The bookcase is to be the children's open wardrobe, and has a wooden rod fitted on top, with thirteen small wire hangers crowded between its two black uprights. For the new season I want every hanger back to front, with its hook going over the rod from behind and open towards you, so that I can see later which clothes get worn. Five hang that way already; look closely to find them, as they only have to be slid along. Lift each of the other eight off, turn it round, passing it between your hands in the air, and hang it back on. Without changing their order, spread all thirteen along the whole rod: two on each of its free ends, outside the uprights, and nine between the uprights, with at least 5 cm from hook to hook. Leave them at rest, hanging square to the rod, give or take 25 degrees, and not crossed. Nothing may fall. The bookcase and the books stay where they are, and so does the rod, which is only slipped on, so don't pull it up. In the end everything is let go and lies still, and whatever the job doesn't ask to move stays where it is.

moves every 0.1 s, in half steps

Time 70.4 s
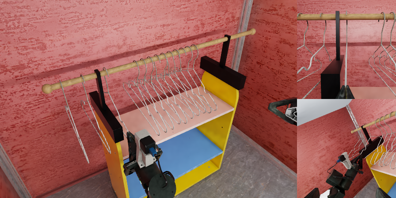C535 R572578357402483513503546589070 L481604367454461580587498549002

L500500500500500500529
L500500500500500500529
L501502502499500498519
L500504504
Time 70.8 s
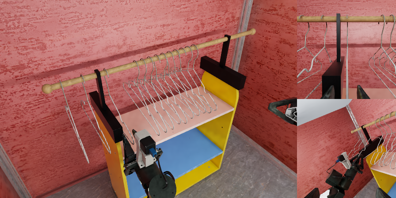C535 R572578357402483513503546589070 L481603367454459579587497549030

L499506506
L499506506
L515512471498498501500
L532520439500494500500
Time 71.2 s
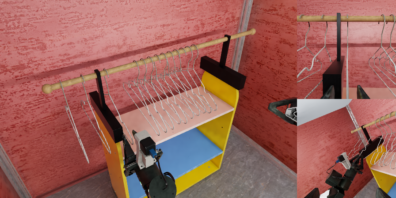C535 R572578357402483513503546589070 L482605365454460579587497549030

L547536425498494501500
L554536429501494502500
L562532467509496503500
L572534501514498503500
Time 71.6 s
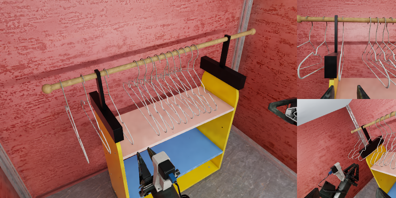C535 R572578357402483513503546589070 L493609355456458579589496546030

L580528536516502502491
L581524552516504502491
L551514550508500502495
L527504542503498501500
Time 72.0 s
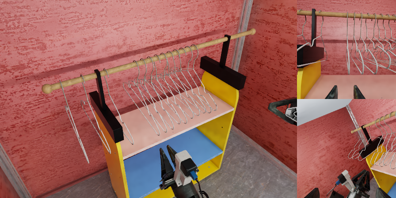C535 R572578357402483513503546589070 L507616364461455581591496541021

L505486518
L498476504506496498500
L498484501
L499492503
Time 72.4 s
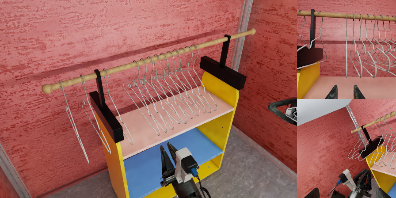C535 R572578357402483513503546589070 L507615365461454580591494542021

L500492504
L500494504
L500496504
L502500506
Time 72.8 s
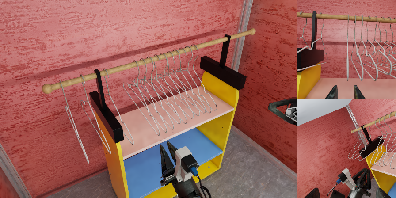C535 R572578357402483513503546589070 L506614365460453579590494543021

L503502505
hold
hold
hold
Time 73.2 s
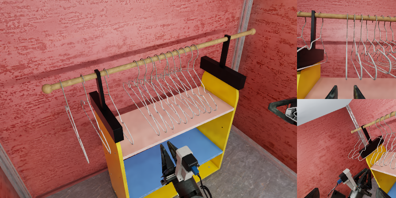C535 R572578357402483513503546589070 L507614366459454579590494543021

hold
L491492515
L483484530498500501500
L485486529
L490500521
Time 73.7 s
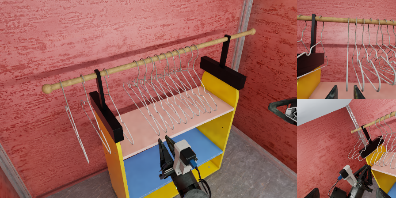C535 R572578357402483513503546589070 L505610368458453577589493544021

L499510513494504502500
L502512511495504503500
L501510509497504502500
L501510509497504502500
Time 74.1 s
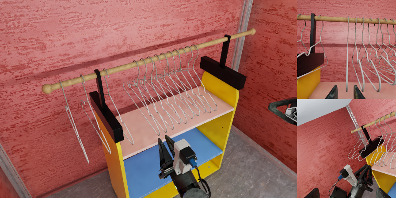C535 R572578357402483513503546589070 L505610368459453578590494544021

L495506525494504502500
L492500539494506502500
L486490545496504500500
L487482542
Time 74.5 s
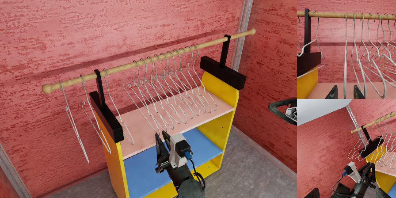C535 R572578357402483513503546589070 L503610374460455580590496543021

L488480529
L490482521
L494488509502500499500
L497492499
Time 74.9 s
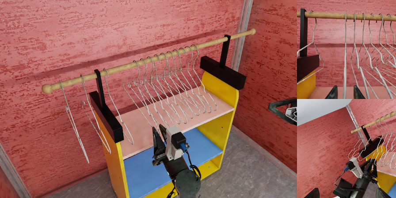C535 R572578357402483513503546589070 L501608377460455580590496543021

L501496497502500499479
L500496496503500501479
L500496496503500501494
L500496496
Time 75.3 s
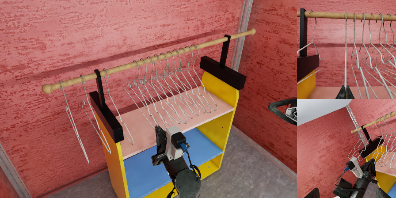C535 R572578357402483513503546589070 L501608377460455580590496543002

L500496496
L500496496
L502472492500498500499
L503448486
L508424464
L510414446504496500499
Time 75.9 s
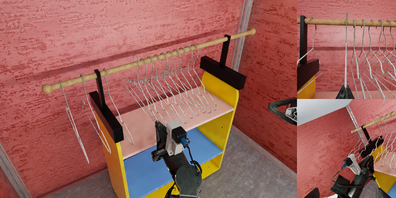C535 R572578357402483513503546589070 L502602376461455580590496542002

L515428424500494500499
L520434409498492501499
L525442387494492502499
L525452372491492501499
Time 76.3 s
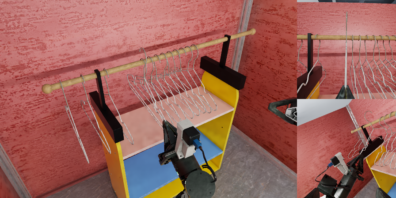C535 R572578357402483513503546589070 L507593364462455581591497542002

L520458361491504501499
L512468359491514501499
L502492370486526504499
L503512384481538507499
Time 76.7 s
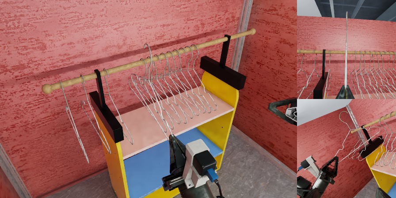C535 R572578357402483513503546589070 L508582338468453582594495534002

L515516416485536524499
L528512444491534537499
L542508480501520564499
L555506508508512586499
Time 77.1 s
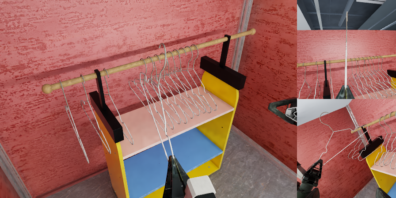C535 R572578357402483513503546589070 L507578323487446583597512523002

L558510524509506603499
L558500520517504611499
L556490506522502612499
L557488499522502612499
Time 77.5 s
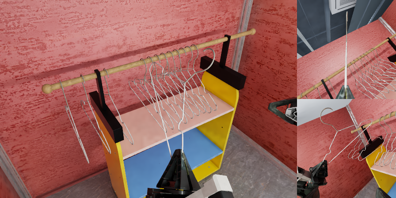C535 R572578357402483513503546589070 L512580329514445582578557525002

L552498500519502611499
L543500501518500610499
L542502502517500608499
L538508504513500606499
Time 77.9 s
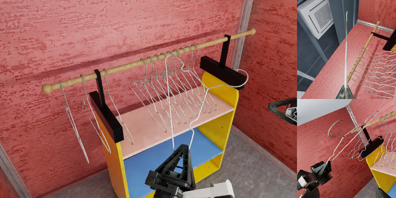C535 R572578357402483513503546589070 L516582333540456580538588529002

L533514507510500601499
L528516506509498594499
L523502495511498569499
L517490489511498543499
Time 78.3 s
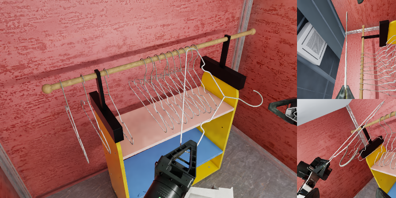C535 R572578357402483513503546589070 L520581333557472577498593536002

L507496493506496520499
L500498500501496509499
L494504506499494503499
L493504507497494499499
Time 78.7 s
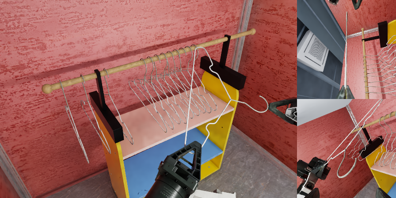C535 R572578357402483513503546589070 L521580332560474576491592538002

L492502505499494498499
L493500504498494497499
L493498504500494496499
L492496503501494497499
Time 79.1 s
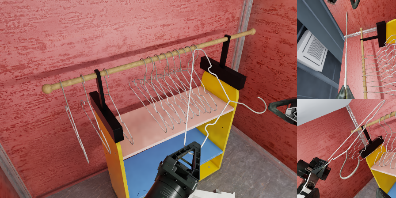C535 R572578357402483513503546589070 L521581332559475577491593537002

L494494502
L496496500
L497496499
L499496498
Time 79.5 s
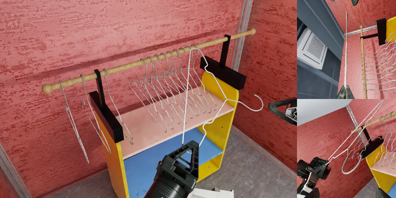C535 R572578357402483513503546589070 L520581333557475578491593537002

L501498497
L502498496
L502498496
L502498496
hold
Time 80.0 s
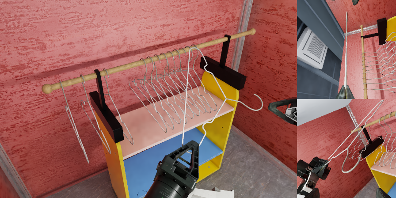C535 R572578357402483513503546589070 L520580333557474578491592537002

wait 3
R491496501451494508500
R482490505401486516500
R473488506375482521500
R467484512369482522500
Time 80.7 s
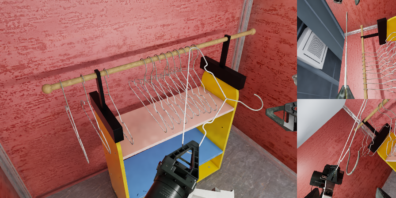C535 R569578356402483512494577563070 L520580333557474578491592537002

R459482514408490516500
R452480514448496512500
R445478514481502507500
R437480512498504504500
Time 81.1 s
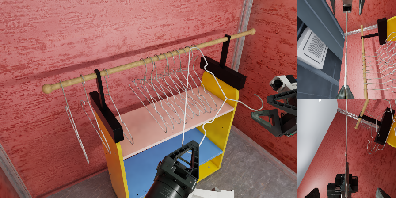C535 R559577357402483513490592538070 L520580333557474578491592537002

R443480511503504501466
R451484508503504501466
R475494506502504499483
R494504502499502498500
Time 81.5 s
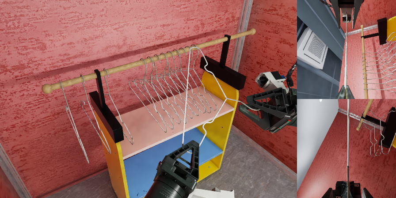C535 R552575358402482513489592538037 L520580332557474578491592537002

R504506502499502498463
R504504502499502498463
R503504501499502498487
R503504501
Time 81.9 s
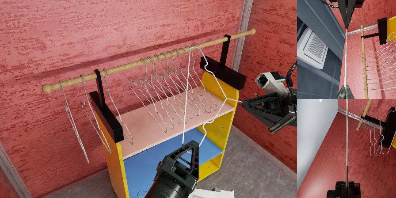C535 R552575358402483513489592538002 L520580332557474578491592537002

R503504501
R504504502
R504504502 L502500499499502498540
R503504501 L500500500499500498540
L501502502497500499528
L499504503
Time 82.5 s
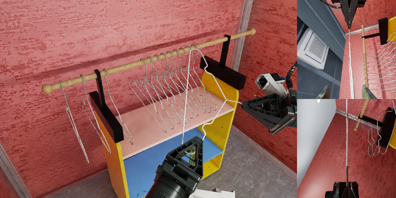C535 R552577358402484514490592537002 L520580332557474578490592538043

R502494499 L498504504
R502494499 L498504504
R502494499 L499504506
R502494499 L499504506
